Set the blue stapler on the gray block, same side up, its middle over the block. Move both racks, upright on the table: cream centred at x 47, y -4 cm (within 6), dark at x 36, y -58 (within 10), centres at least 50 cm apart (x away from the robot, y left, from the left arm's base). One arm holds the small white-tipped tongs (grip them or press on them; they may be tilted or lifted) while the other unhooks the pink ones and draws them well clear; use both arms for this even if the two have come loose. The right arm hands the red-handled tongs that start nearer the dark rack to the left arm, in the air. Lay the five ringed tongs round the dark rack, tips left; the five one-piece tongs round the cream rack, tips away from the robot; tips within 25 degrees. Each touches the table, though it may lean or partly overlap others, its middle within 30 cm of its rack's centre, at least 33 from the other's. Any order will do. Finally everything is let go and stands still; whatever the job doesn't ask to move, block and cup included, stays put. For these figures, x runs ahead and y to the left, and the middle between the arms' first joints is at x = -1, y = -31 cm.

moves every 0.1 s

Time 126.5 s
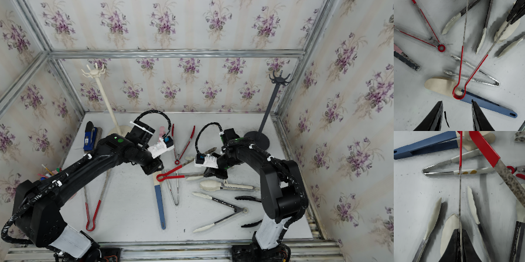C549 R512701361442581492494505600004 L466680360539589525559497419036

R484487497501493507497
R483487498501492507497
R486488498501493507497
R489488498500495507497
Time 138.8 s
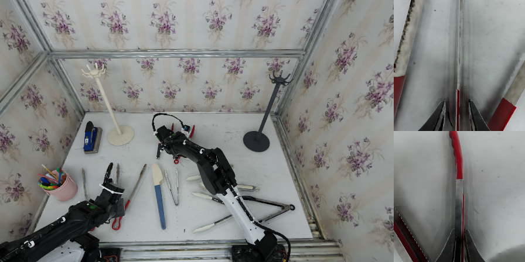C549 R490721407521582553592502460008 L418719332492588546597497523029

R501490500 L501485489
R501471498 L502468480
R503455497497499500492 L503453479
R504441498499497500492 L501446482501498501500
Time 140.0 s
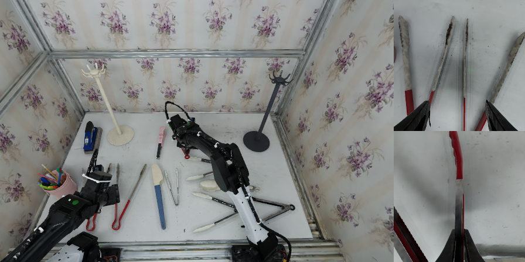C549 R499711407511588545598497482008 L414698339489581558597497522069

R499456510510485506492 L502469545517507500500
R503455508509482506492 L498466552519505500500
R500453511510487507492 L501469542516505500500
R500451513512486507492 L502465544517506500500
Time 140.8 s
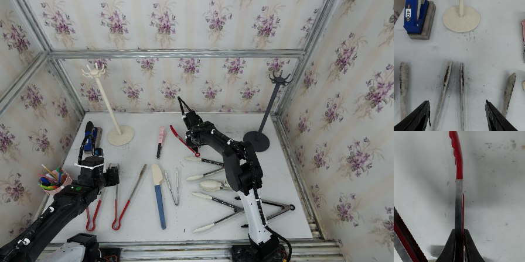C549 R505708410495589546599501510008 L411692359491567573599496516069

R499455510511485506492 L499459547520505500500
R502457509511482505492 L497458554521505501500
R500457508511487505492 L499462543519504500500
R500457509511486505492 L499459544520505501500
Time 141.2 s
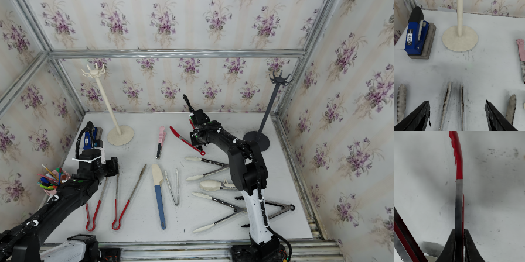C549 R508708411489589544598502522008 L409689369491560579599496514069

R499457510512484505492 L498456546521505501500
R501459509511482505492 L495455553522504502500
R501459508511486505492 L498459542519504501500
R500459508511486505492 L498457542520504501500
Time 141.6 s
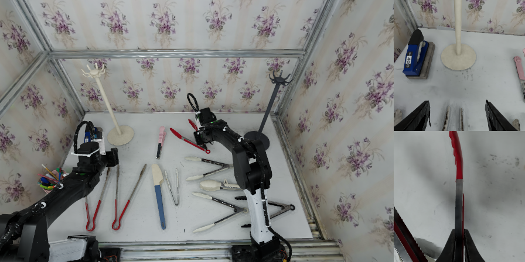C549 R512707413482589543594502535008 L407684381493550586599495511069

R499460507511484505492 L497455545521504502500
R500461507510482505492 L494453552522504502500
R499461507510486505492 L496459540519504502500
R500462507510485504492 L496456539520504502500
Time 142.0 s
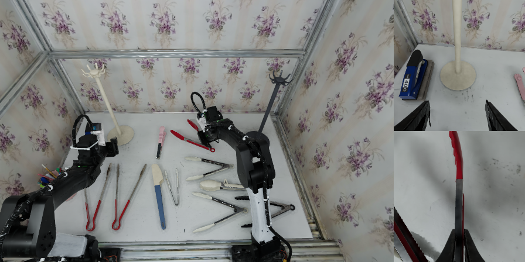C549 R515707415475588540588503547008 L405680392493540592599495509069

R500464506509483504492 L496455542521504502500
R501466506509481504492 L494453550522504503500
R499466506508486504492 L496459538519503502500
R499469507508485504492 L496457536520503503500
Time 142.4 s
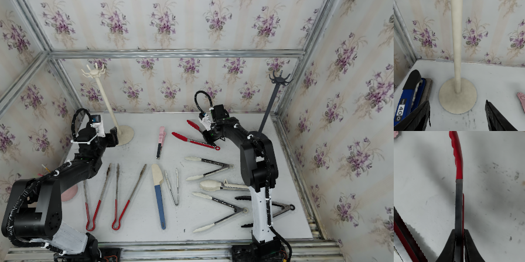C549 R518706416469587538581503558008 L403675403494529596600496507069

R498474506507483504492 L496456539520503503500
R500478505505481504492 L493455545521503503500
R500482504504485503492 L494460535518503503500
R503488503503482503492 L498466520514503502500
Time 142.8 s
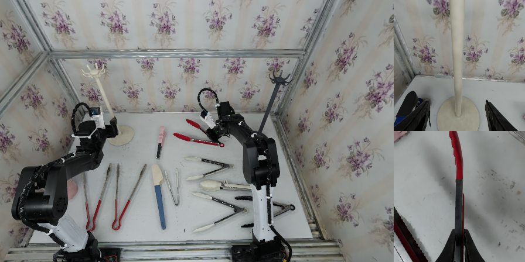C549 R521705418464586535573503569008 L401670413495518598600496506069

R504492502502477503492 L500471510511502502500
R500489502503480503492 L501475508509502501500
R502489500503480504492 L501477507508502501500
R501488497502480504492 L501479507507502501500
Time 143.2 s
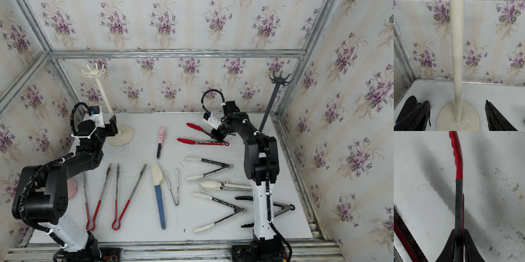C549 R524708420458587527560504580008 L401668414495515599600497505069

R499487499503480505492 L501480507507502501500
R498486498503485505492 L500483506506501501500
R497486495502486505492 L499490504504501501500
R495485496502487505492 L499497501
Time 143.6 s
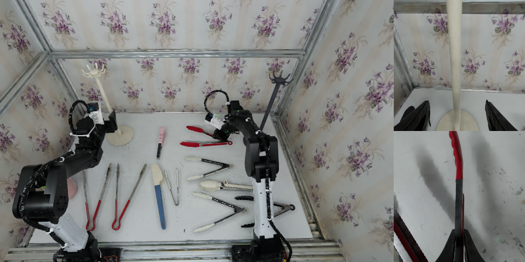C549 R527710421454586522549504587008 L402663416496509600600497504069

R495485499502487506492
R498486498502487506492
R499488496501487506492
R498486495501489505492
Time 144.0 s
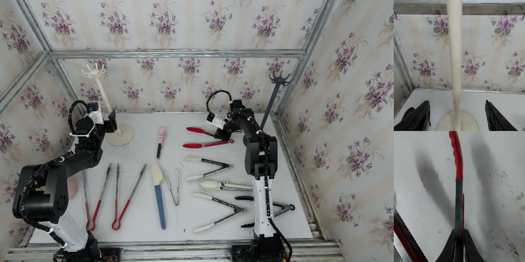C549 R529711422451585518540504592008 L401663416497508600600497503069

R494484494501492505492
R491482493501495505492
R490481494501497505492
R491481496501497505492
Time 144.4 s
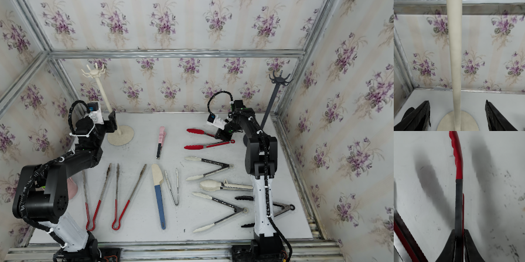C549 R529711422450585516536504593008 L401663416497508600600497503069

R491481496501498505492
R492482497502498504492
R494484499502499503492
R496485500
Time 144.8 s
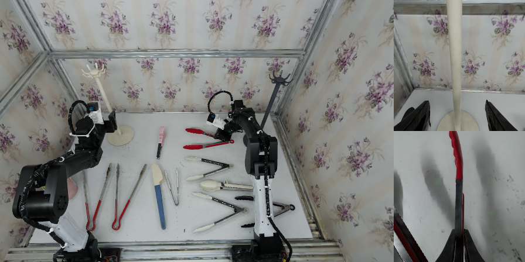C549 R527711421447583514535506594008 L401663416497508600600497503069

R498486500
R499487501
R499489502
R500495501
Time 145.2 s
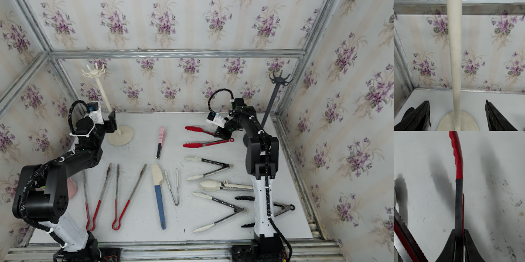C549 R527707421446583516535505594008 L401663416497508600600497503069

hold
R501503500
R501503500
R500503500
R500503500
R501503500
R501503500
R501503500
R500503500
R501503500
R501503500 L498502513
R501503500 L495503526
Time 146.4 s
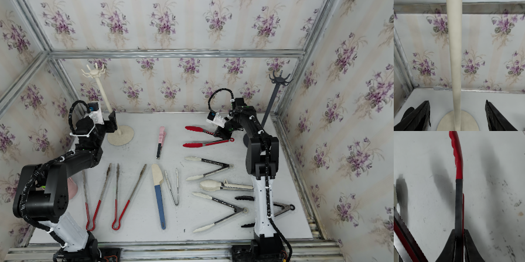C549 R527706421446582516534505594008 L401664417497509600600497503069

R501518500500499499492 L494502537500499500500
R502533500500498499492 L494497540
R502532500 L496493527
R501536501 L497492523
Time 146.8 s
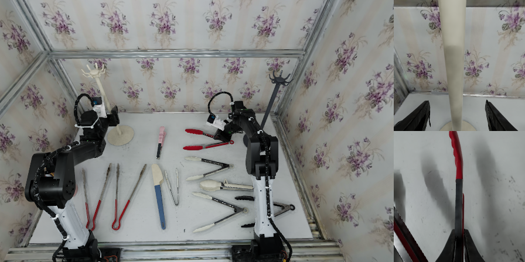C549 R527710420446583515534505594008 L400666427496510599600497504069

R500540503 L497494522
R500542502 L497494523
R501541501 L497496521
R501531501 L498496513
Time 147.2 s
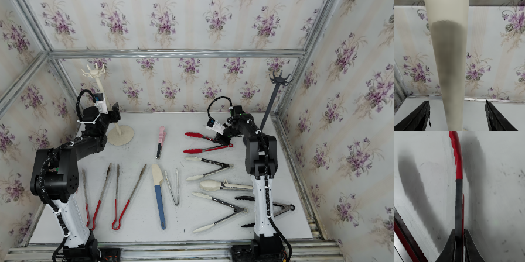C549 R527719421446583515534505594008 L400666433496510599600497504069

R501521501 L498494508
R500516501500499500526 L498493504501499500460
R500516500499499500526 L498493504502499500460
R500516498498499500520 L498492504502499500460
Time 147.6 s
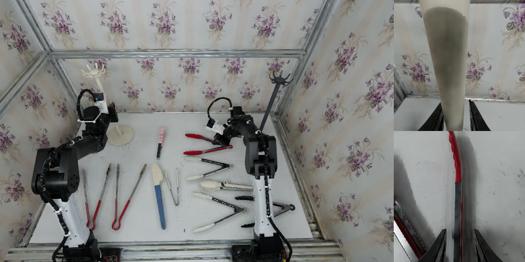C549 R527719421446582517534503594033 L400667434496511599600497504026

R500516498 L499491504502500500470
R500515497 L499492503502500500479
R500511498 L500493502502500500484
R501505499 L500493502502500500484
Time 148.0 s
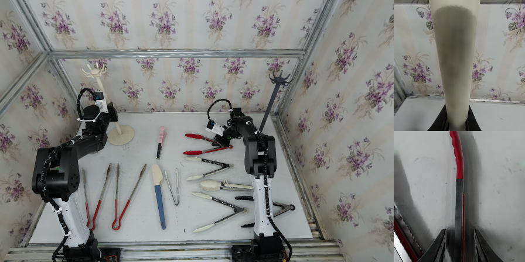C549 R527722421445582515533504594033 L399667435496511599600497505017

R501505499 L500493501502500500484
R511489495 L501477499
R522473491 L502461497
R529463490500502498537 L512458485502503500490
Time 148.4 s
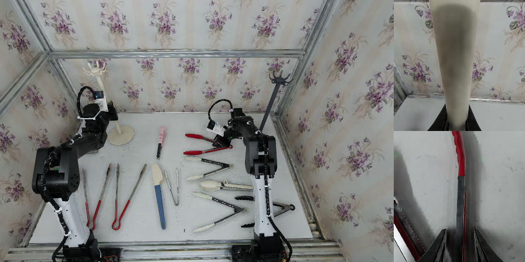C549 R529722420445582514532506595041 L399666435496514599600497505017

R533453490501505498537 L521456472503505500490
R527450492503505497520 L524455468505505500490
R522453493505508496500 L529459463506507500490
R519461493505511495500 L535468463506508500490
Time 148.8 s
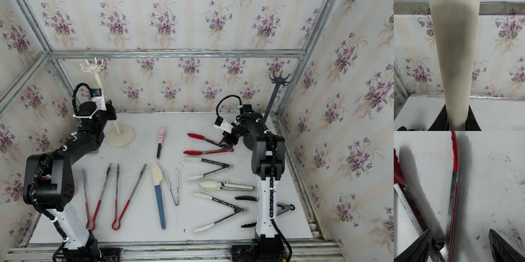C549 R536713418447583517537505593070 L403658428498514599600497502017

R519469493505514495500 L536476461504509500490
R522469500507518495500 L537476460504509500490
R524467504510520495500 L536472460505509500490
R524466507511521495500 L534470460506508500490
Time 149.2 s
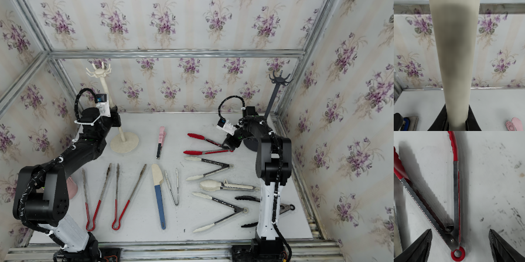C549 R541710413453585524548502588070 L413657417505516599600497495017

R524465508512521495500 L534470460507508499490
R525465510513522496500 L534472459506508499490
R525466509513521497500 L532476460506508499490
R528464508515524497500 L522480471505505499490
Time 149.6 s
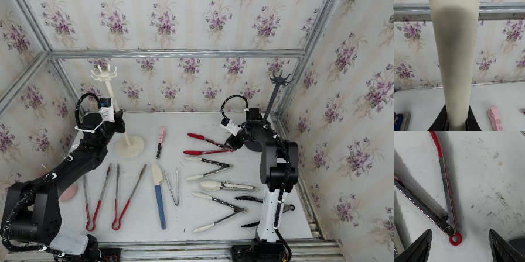C549 R546706413460584536562495578070 L422652407513515598599498487017

R530461508517526498500 L512483482505503499490
R532458507518528499500 L505487490504501499490
R533455510521529500500 L503489492504501499490
R534454511522529502500 L504488492505501499490
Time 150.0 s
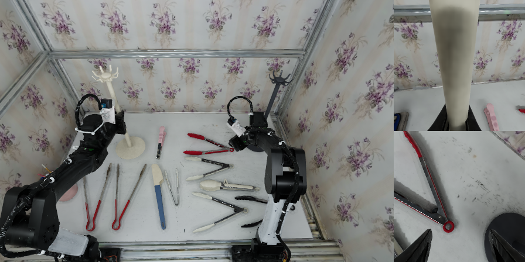C549 R553702410471580552577487562070 L423652405514515598599498486017

R534454510523529503500 L504487492505501499490
R534453510524528504500 L503486493505501499490
R534451509526528505500 L503484496505501499490
R534450509527527506500 L502487498505500499490
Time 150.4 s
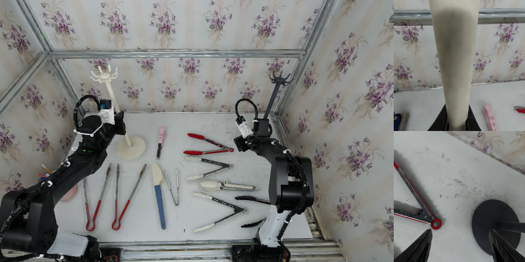C549 R560697409483571568590483541070 L424649403515512598599498485017

R535448508528526507500 L501493500503500499490
R535446508529525508500
R534445507530524508500
R534444506532522509500 L499503500
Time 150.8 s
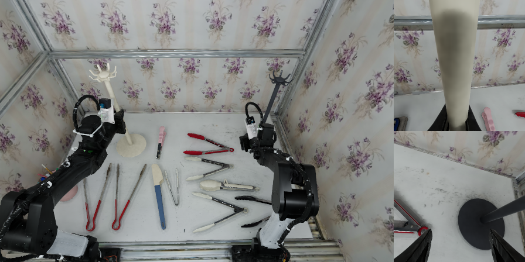C549 R568692409493558581597484520070 L424648403515510598599497485017

R533443504533521510500 L499503500
R527448504527517507500 L500503500
R525447504527515507500
R523446503527513507500
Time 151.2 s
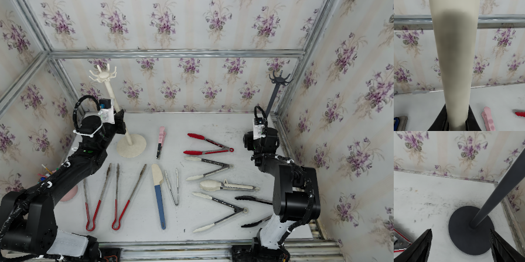C549 R573688409500543590599489505070 L424648403515510598599497485017

R524450499526513507500
R520455499521511505500
R517455499520510505500
R516457499519509504500
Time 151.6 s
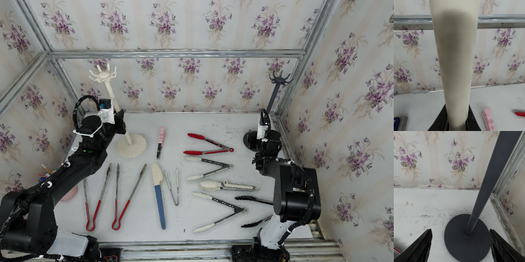C549 R577683409504533594600494498070 L424648403515510598599497485017

R517461497519509505500
R518463496518508505500
R518464496518508505500
R517466496517508504500
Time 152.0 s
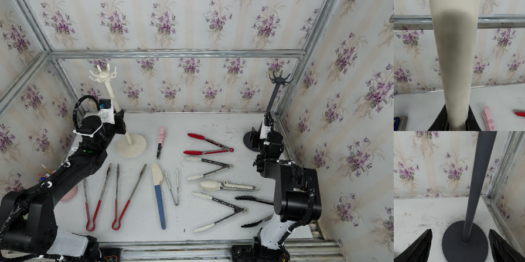C549 R579680409507524597600498493070 L424648403515510598599497485017

R513470496514507503500
R511474497512506502500
R510478497509506502500
R510480497508505502500
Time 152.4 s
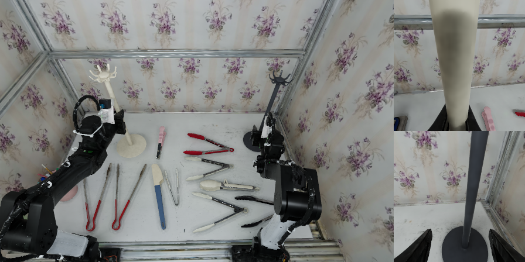C549 R580677409508519598600500492070 L424648403515510598599497485017

R510482496507505502500
R510482496507505501500
R508484497506505501500
R505486497505503501500
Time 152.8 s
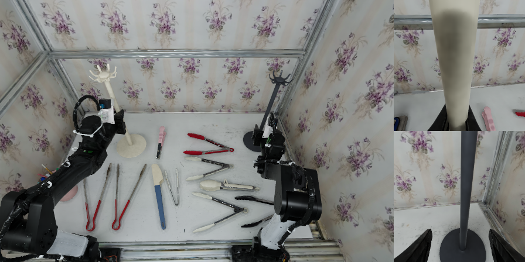C549 R582676409511516598599502489070 L424648403515510598599497485017

R503488498504502500500
R501490498
R500494499
hold
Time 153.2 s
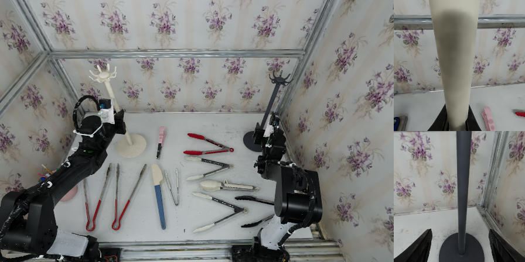C549 R583672409513512598599502487070 L424648403515510598599497485017

hold
R499502500
R499502500
R499503500
R499502500
R499502500
R499502500
R499502500
R499502500
L501514496
L503528492
L504538492
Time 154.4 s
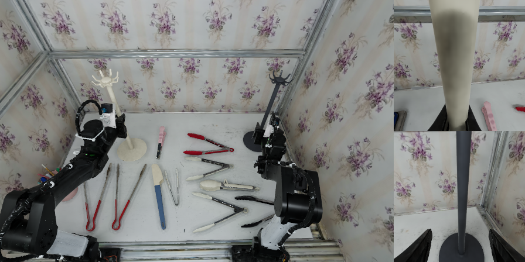C549 R583672408513513598599502487070 L425653402515512598599497485017

L503535495
R504503515 L501519500505500500490
R509504529 L499507502507499499490
R510503533 L499495503507499499490
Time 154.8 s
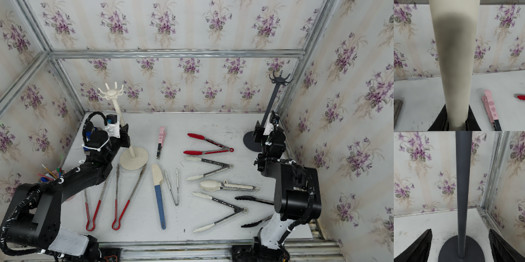C549 R584672413513512598599502487070 L426666400515515598599497485017

R510505537 L499499503506500500490
R510506538 L500504502504500500490
R508505537 L500505502503500500490
R507506531 L500502502
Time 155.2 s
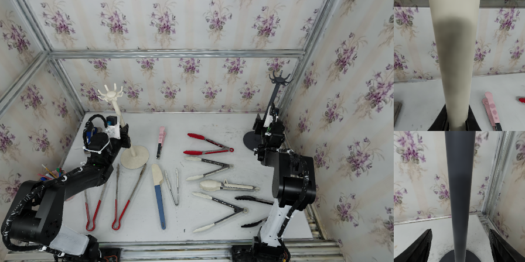C549 R586673422513512598599502486070 L425667400515511598599497485017

R505506518 L500502501
R503505511 L500502501
R503505507499500500460 L500502501501500500540
R502505506499500500460 L500502501501500500540
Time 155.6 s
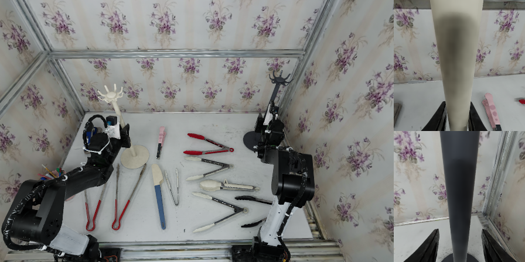C549 R586673425513513598599502486041 L426665400515508598599497485040

R503504506499500500460 L500503501500500500538
R502504506499500500469 L500511500496500501510
R502504505500500500478 L500515500495500501505
R502504503500500500483 L500514500495500501500
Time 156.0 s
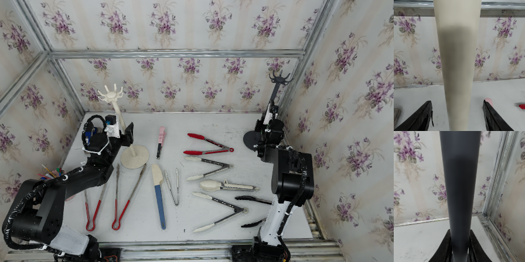C549 R587673427513513598599502486018 L426664401515506599599497485064

R501504501500500500483 L500513499495500501500
R501504500499500500483 L500510499496500501500
R500489497 L498504485497500501500
R499474494 L496497471
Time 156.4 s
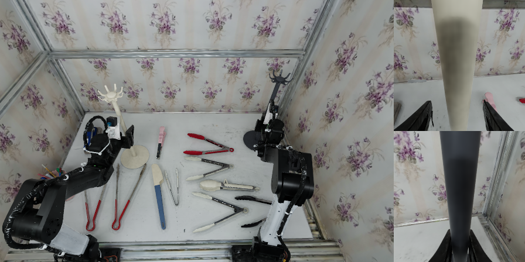C549 R587673427513513598599502486018 L425668399515511598599497485064

R499470493 L496491469
R494469478 L496481468503500500500
R490468466502499500490 L495483468503500500500
R486467456504498499490 L495490464
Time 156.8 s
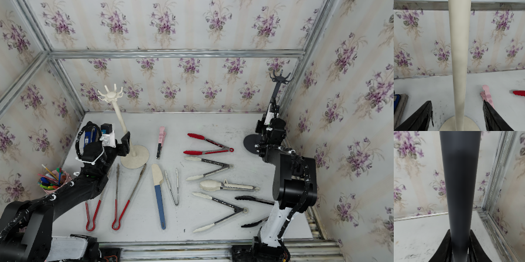C549 R586673423513519597599502486018 L424666389515511598599497485064

R483466453506498499490 L496492475
R482465454507497499490 L498493488
R481464454508497499490 L500497497
R486464466509497499490
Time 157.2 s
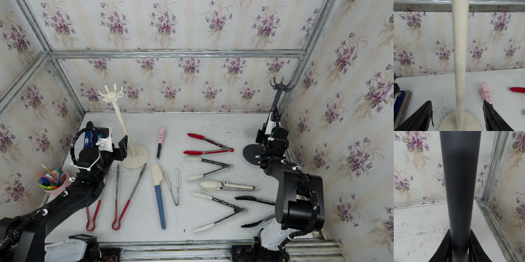C549 R583672407512524596599503487018 L423664383515511598599497485064

R484462466511497498490 L500497499
R482461464511497498490 L500496499
R480463458510497499490 L499496499
R483462467511497499490 L500496499
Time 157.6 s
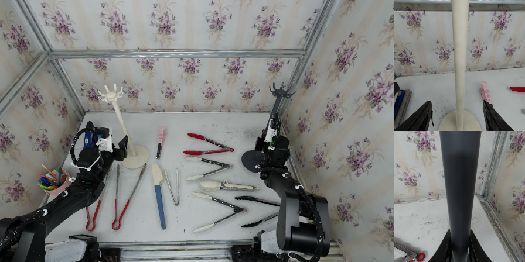C549 R579669396510523597599503489018 L423664383515511598599497485064

R486464472511497499490 L500496499
R488470475509498499490 L500497500
R487474475508498499490
R488473478508498499490
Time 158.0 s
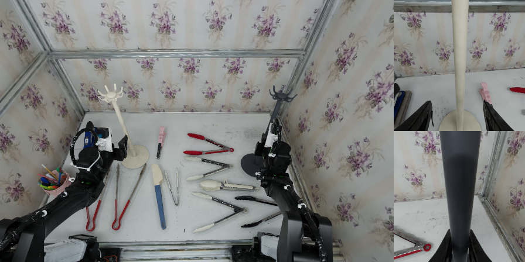C549 R577667389509522597599502490018 L423664383515510598599497485064

R490472482509498499490
R492474484509498499490
R492476486509498499490
R492476487509498499490
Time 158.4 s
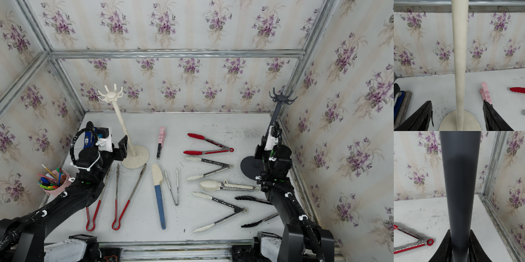C549 R576666385509523597600502491018 L423664383515510598599498485064

R491474487509498499490
R491473487510498499490
R492473489510498499490
R494475492510499499490
